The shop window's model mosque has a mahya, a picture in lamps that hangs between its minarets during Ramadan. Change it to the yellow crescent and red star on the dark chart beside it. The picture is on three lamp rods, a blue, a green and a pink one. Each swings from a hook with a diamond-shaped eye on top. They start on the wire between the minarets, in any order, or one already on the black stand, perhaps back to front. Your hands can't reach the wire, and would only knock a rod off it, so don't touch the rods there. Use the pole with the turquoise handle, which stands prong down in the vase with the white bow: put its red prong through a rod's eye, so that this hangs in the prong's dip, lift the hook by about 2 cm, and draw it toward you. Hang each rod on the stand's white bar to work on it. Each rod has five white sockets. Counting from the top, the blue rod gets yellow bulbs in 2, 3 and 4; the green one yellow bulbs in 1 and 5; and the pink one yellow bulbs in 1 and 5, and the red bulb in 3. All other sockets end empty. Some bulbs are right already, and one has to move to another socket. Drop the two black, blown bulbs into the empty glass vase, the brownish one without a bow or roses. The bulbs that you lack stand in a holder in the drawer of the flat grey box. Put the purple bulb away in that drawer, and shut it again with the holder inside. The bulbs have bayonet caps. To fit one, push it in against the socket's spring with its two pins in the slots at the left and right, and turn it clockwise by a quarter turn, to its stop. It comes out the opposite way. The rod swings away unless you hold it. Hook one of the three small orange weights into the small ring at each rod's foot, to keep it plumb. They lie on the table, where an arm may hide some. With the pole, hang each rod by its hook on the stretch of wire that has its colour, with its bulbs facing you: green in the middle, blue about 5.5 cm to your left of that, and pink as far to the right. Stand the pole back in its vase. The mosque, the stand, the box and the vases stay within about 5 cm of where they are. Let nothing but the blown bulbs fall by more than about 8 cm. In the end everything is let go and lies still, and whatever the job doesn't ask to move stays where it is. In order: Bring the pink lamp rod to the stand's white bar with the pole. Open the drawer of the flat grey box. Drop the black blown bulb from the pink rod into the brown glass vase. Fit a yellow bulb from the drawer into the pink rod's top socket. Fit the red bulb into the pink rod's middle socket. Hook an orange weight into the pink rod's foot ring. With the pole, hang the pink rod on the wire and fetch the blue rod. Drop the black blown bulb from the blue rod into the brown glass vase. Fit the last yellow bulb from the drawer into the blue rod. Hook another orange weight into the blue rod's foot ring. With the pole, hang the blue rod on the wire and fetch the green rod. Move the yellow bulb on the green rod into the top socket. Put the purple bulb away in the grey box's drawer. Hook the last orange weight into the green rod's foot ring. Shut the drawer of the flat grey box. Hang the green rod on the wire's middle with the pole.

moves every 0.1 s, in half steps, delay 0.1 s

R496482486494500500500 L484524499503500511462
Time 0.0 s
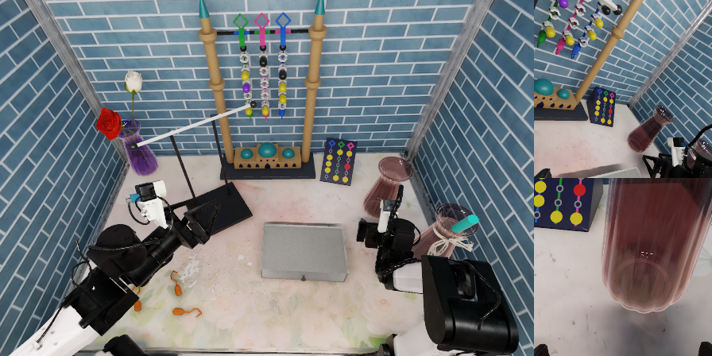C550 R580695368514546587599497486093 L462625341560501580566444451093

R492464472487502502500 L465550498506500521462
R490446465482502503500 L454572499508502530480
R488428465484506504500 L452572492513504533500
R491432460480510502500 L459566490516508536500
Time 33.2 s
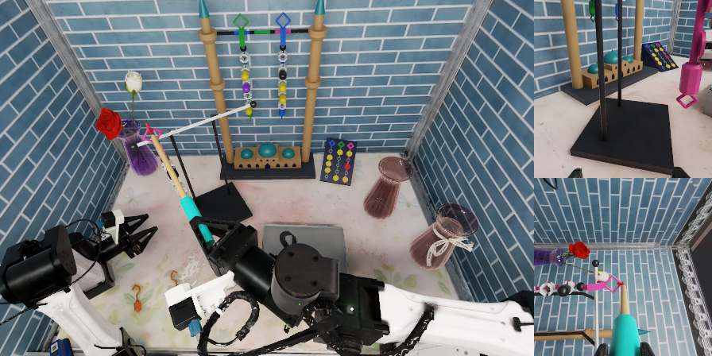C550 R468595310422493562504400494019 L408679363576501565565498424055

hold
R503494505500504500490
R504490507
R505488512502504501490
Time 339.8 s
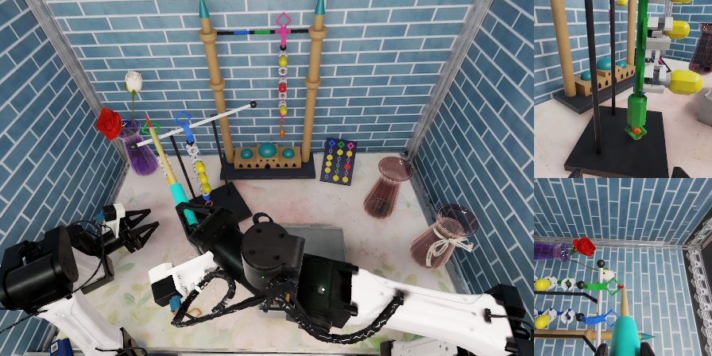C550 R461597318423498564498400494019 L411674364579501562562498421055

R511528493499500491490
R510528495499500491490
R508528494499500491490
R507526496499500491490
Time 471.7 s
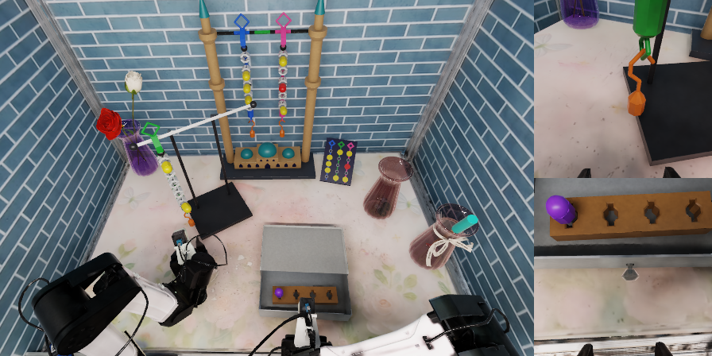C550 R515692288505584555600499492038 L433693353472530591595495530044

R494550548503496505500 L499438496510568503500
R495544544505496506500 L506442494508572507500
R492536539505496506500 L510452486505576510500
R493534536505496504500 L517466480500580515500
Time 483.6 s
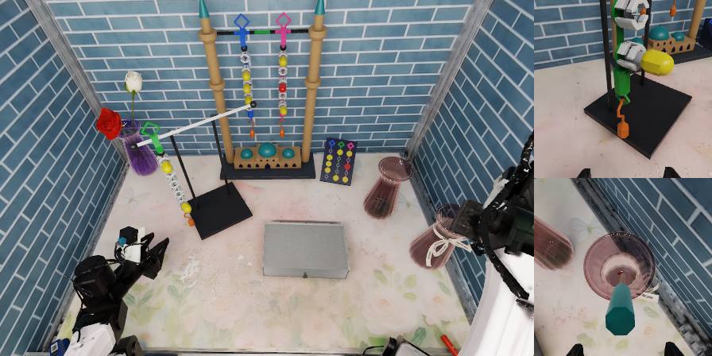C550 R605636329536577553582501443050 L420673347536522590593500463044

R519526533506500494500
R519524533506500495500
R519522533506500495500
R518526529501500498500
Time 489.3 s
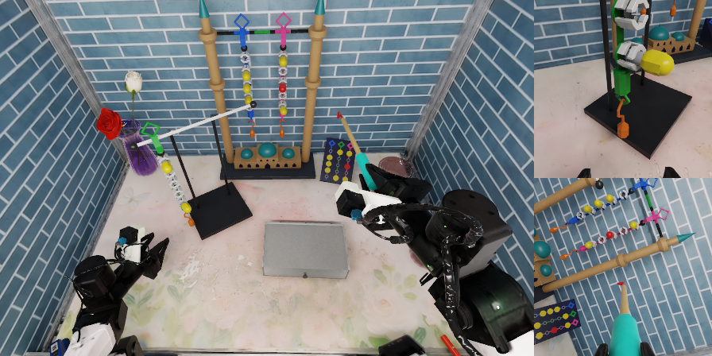C550 R541600338465508593532407520019 L420673347536522591593500463044

R445480475535480467490
R448476472537480469490
R454476471535486473490
R462474474536492478490
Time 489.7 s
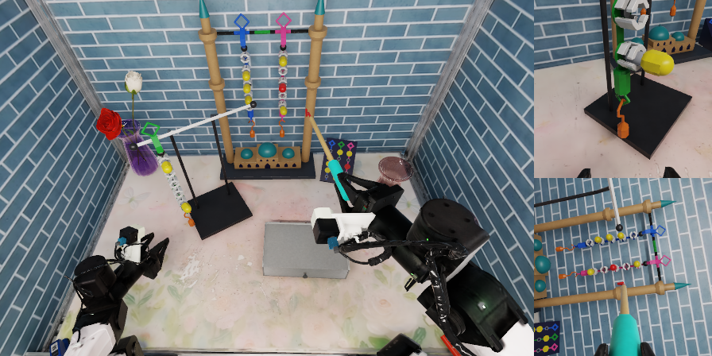C550 R528601334451505587511401512019 L420673347536522591593500463044

R457472468533494489490
R453468463530494497490
R469466472524500503490
R472468475519502508490
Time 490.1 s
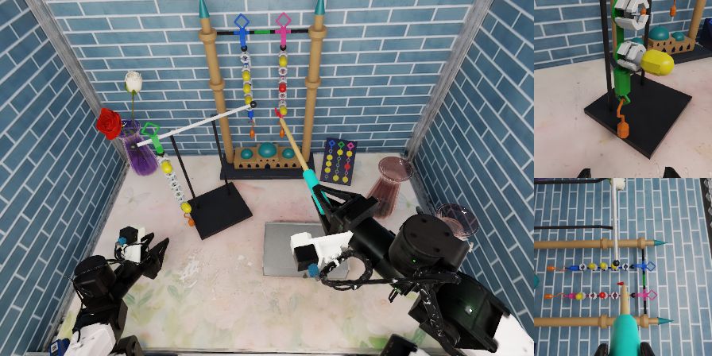C550 R517601328440500580500400500019 L420673347536522591593500463044

R466476475512502510490
R450484466510498509490
R465486479506500508490
R465490485505502510490
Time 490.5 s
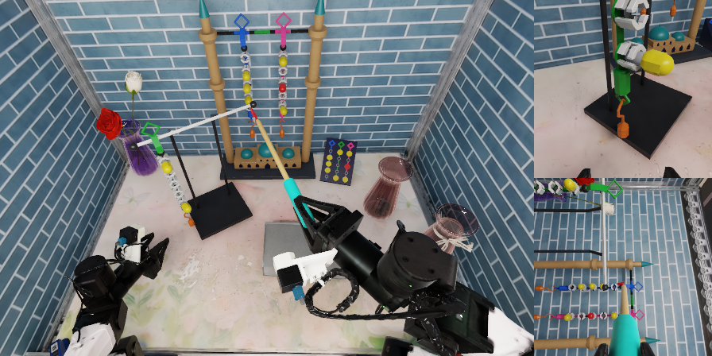C550 R507599320434495575501400495019 L420673347536522591593500463044

R462488482505502512490
R445488467505496512490
R458484473505496512490
R459486477502498513490
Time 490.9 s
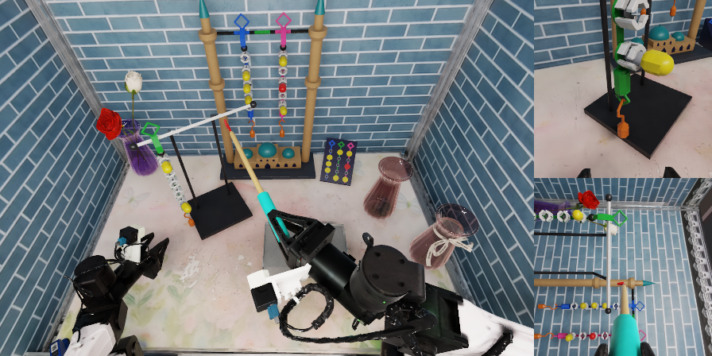C550 R497601315430495571500400494019 L420673347536522591593500463044

R455486476502498513490
R441488467502494513490
R453490475503494511490
R456488478503494511490
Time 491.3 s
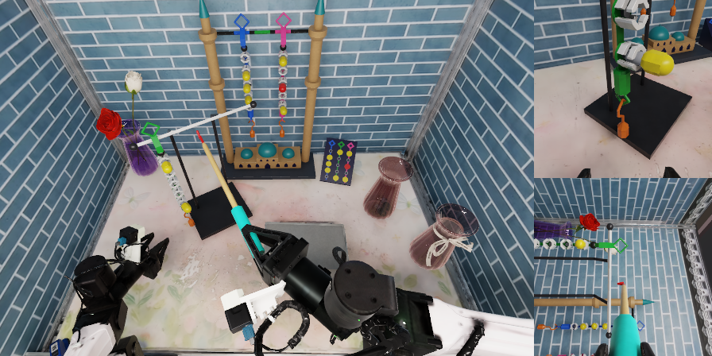C550 R486603309426495567501400493019 L420673347536522591593500463044

R456486478503492511490
R449490474501488509490
R454490478500490506490
R465480491501492509490
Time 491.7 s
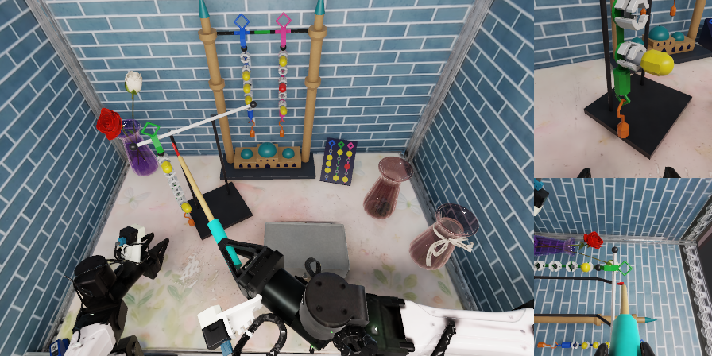C550 R477607306423496563499400493019 L420673347536522591593500463044

R473470500500494513490
R479462506500496515490
R483460507500496515490
R493460508500498515490
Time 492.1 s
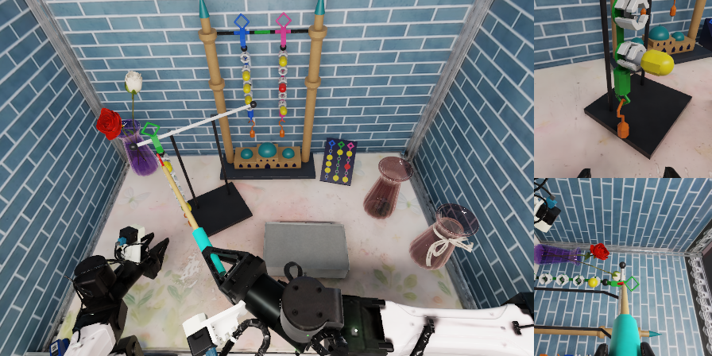C550 R470609304420498560497400493019 L420673347536522591593500463044

R500460513500500515490
R503462518500502515490
R502462521500504515490
R501462523500504515490
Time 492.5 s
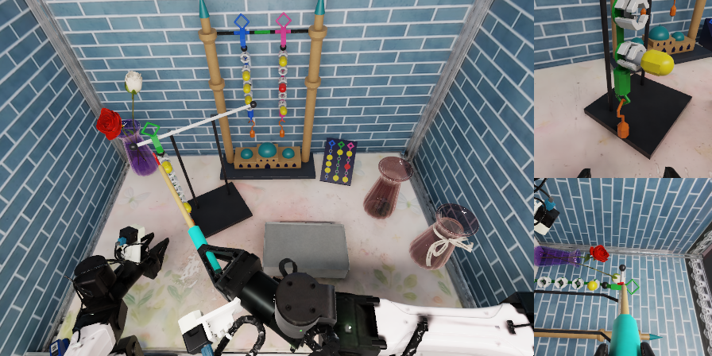C550 R469609306420498560497400493019 L420673347536522591593500463044

R502462520500502513490
R506460514500502515490
R508460509500500515490
R506462506500500515490
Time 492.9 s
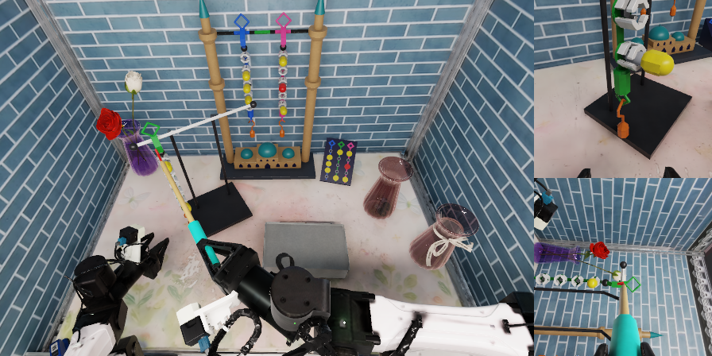C550 R468610308421498561496400493019 L420673347536522591593500463044

R506462506500500515490
R506462506500502515490
R506462506500502513490
R506468506500502513490
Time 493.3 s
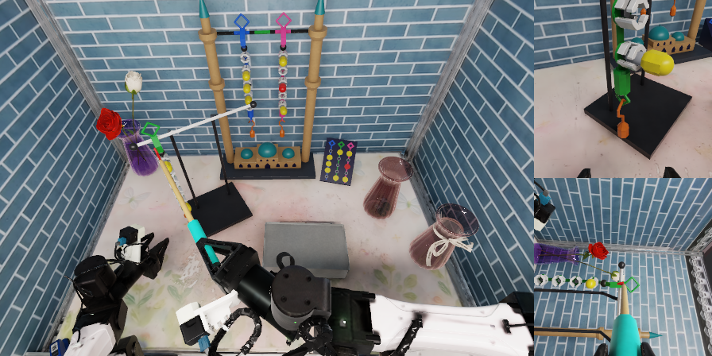C550 R468608308421497561498400492019 L420673347536522591593500463044

R505478504500500508490
R503492503
hold
hold
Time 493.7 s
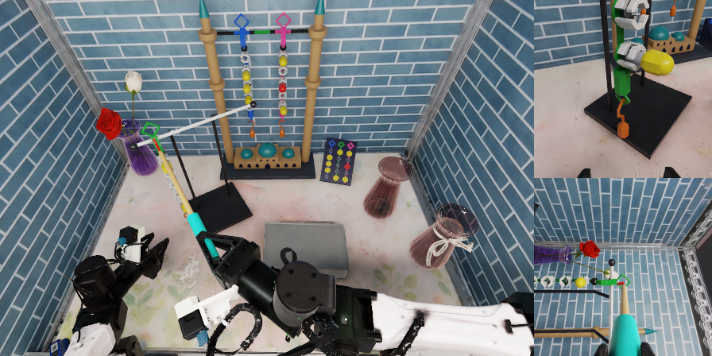C550 R469605309422494562502400492019 L420673347536522591593500463044

hold
hold
R496498505500502500490
R490498512
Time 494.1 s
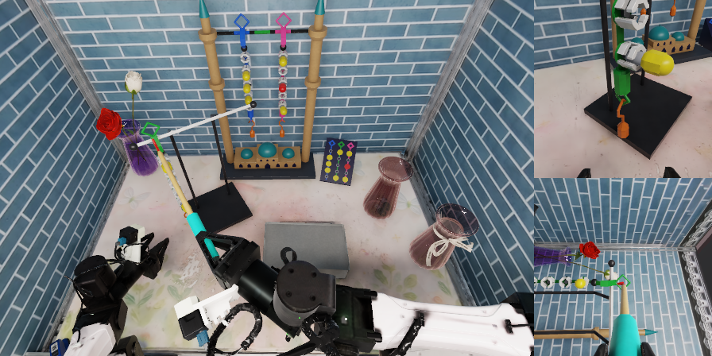C550 R469605309421494561502400493019 L420673347536522591593500463044

R490500514501504498490
R485506514
R483510514499504496490
R483508516
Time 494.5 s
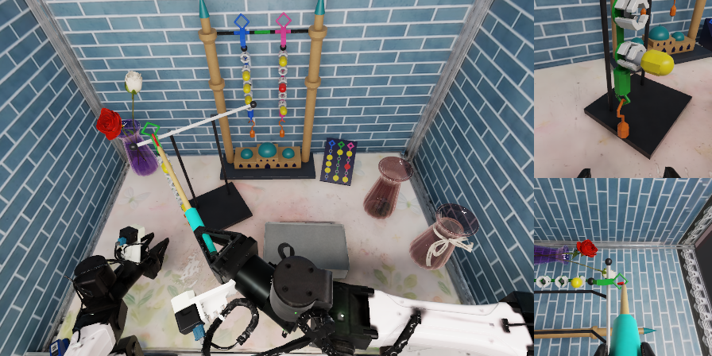C550 R468604311422493563503400492019 L420673347536522591593500463044

R486508512
R488510511
R489508509499502496490
R489506507
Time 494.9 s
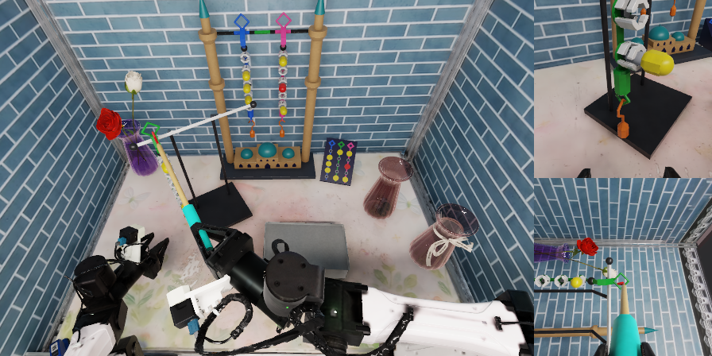C550 R466604312423494564502400493019 L420673347536522591593500463044

R491508503
R495514503
R495516503
R495516503
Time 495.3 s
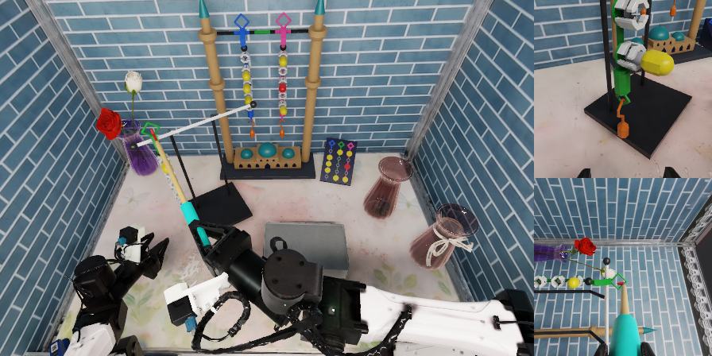C550 R466603313423493564503400492019 L420673347536522591593500463044

R495516503
R495516503
R495514503
R498512501
R499508502
R502504501
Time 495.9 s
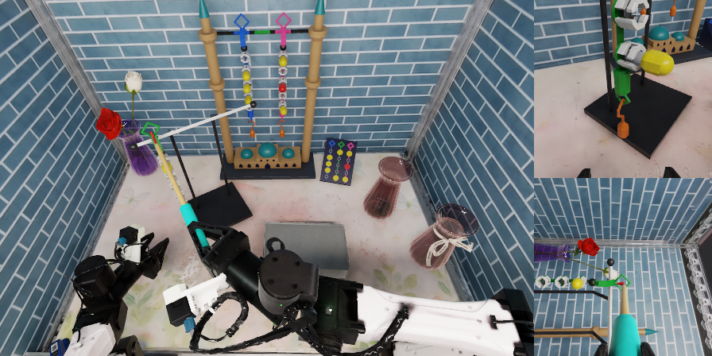C550 R465604313423495564501400493019 L420673347536522591593500463044

hold
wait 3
R497500503
R491498508500502500490
R486498512
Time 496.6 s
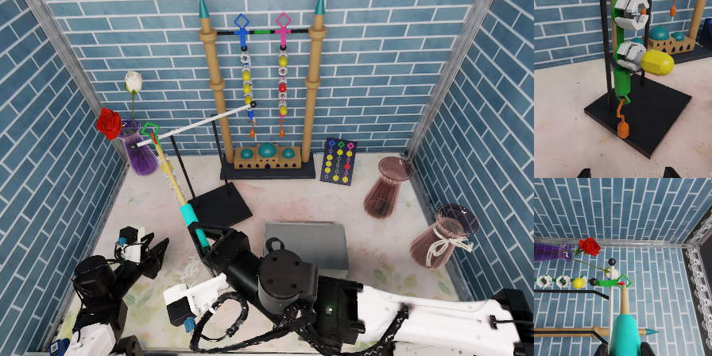C550 R465604313423495564500400493019 L420673347536522591593500463044

R483494514500504500490
R485488514
R488482513
R491484508
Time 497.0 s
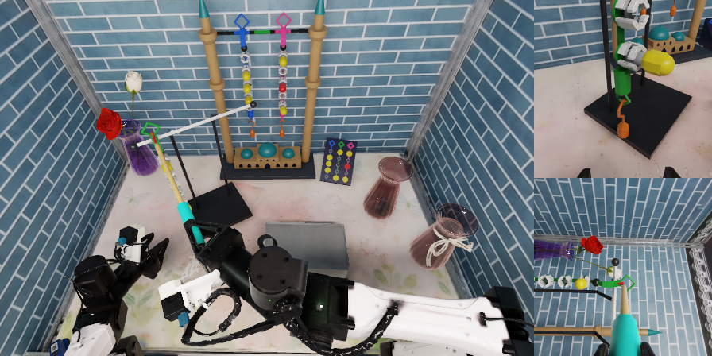C550 R463605315424496565499400493019 L420673347536522591593500463044

R489486509501502502490
R488488511
R489490509
R492492506
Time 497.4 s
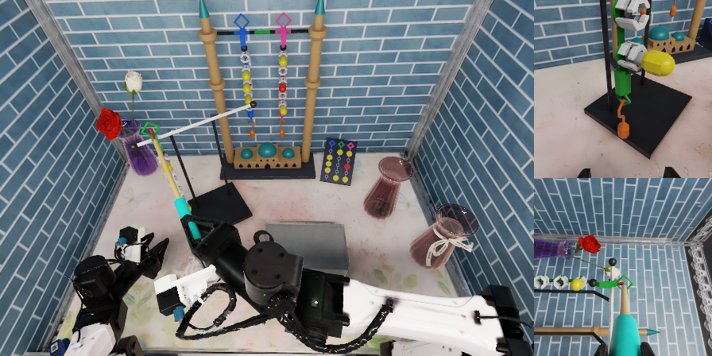C550 R461604317425496566500400493019 L420673347536522591593500463044

R494494505
R494496505
R495496503
R497496503
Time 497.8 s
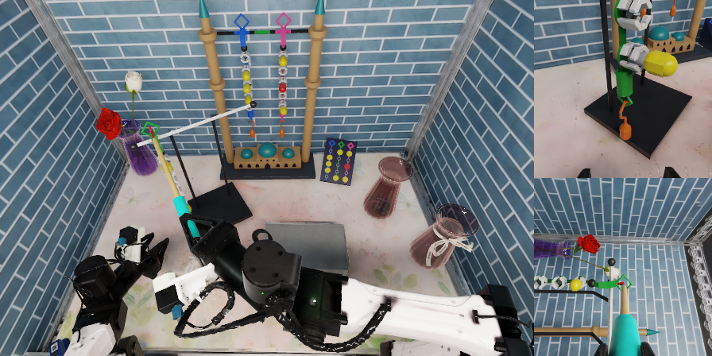C550 R461604317425496566500400493019 L420673347536522591593500463044

R497496503
R498496501
R498496499
hold
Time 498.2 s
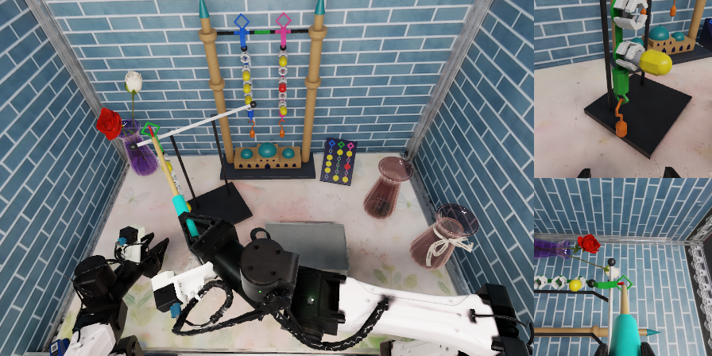C550 R460604318425496566500400493019 L420673347536522591593500463044

R501496498
R501496498
R501496498
R501496498
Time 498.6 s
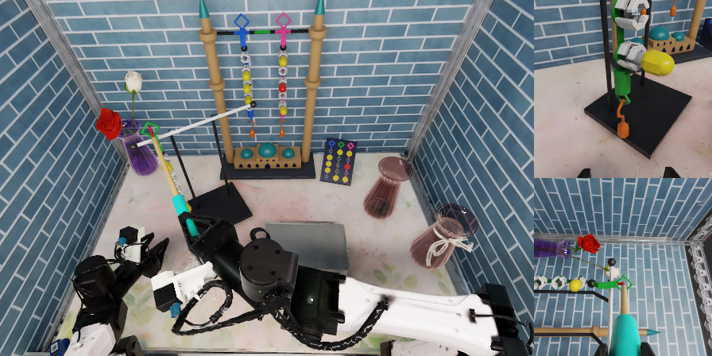C550 R460604318425496566500400493019 L420673347536522591593500463044

R501496498
R501496498
R501488498501500504490
R501480498
R501474498502500507490
R500472500502500507490
R500478500500502506490
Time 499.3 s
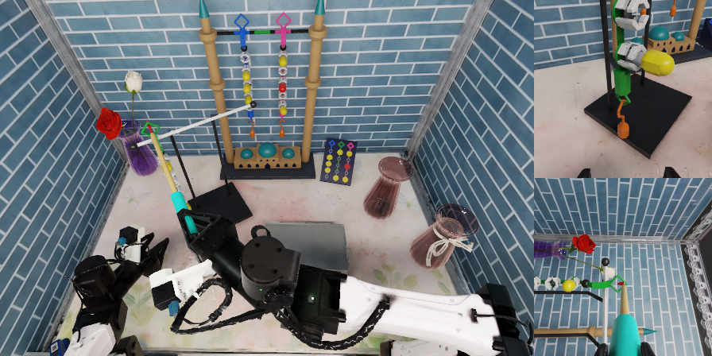C550 R461601318425494566502400492019 L420673347536522591593500463044

R500478500500502506490
R500476500500502506490
R504470501501500509490
R504468499501500509490
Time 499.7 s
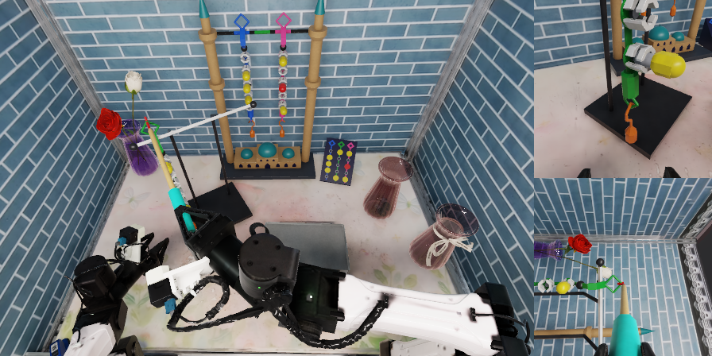C550 R460599318426493567503400492019 L420673347536522591593500463044

R506468500501500509490
R507470498501500509490
R507474498501500509490
R507476498501500509490
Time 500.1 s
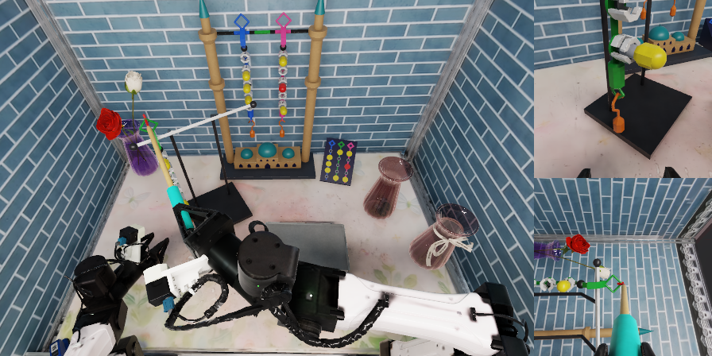C550 R460598318426492567503400492019 L420673347536522591593500463044

R507476498501500509490
R507476498501500509490
R507478498501500509490
R507478498501500509490
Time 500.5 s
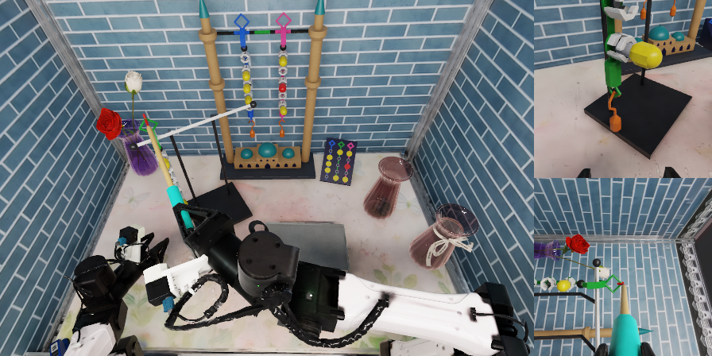C550 R460598318426492567503400492019 L420673347536522591593500463044

R506482500502500507490
R504484499502500507490
R504486499
R504490499
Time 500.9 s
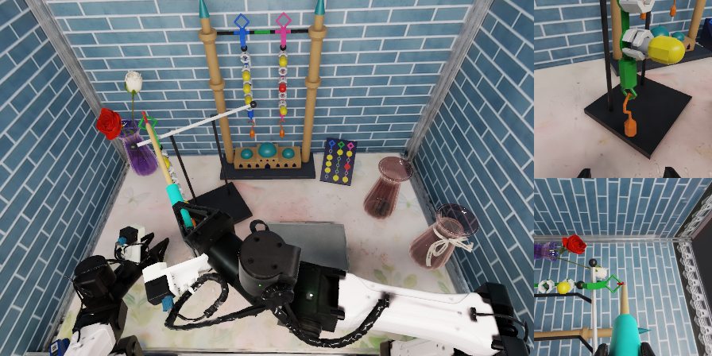C550 R460596318426490567505401491019 L420673347536522591593500463044

R504494499
R504496499
R502498499
hold
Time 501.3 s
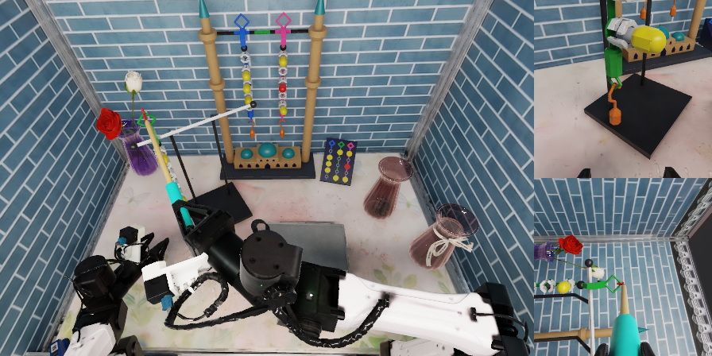C550 R460596318426489566507401491019 L420673347536522591593500463044

hold
hold
hold
hold
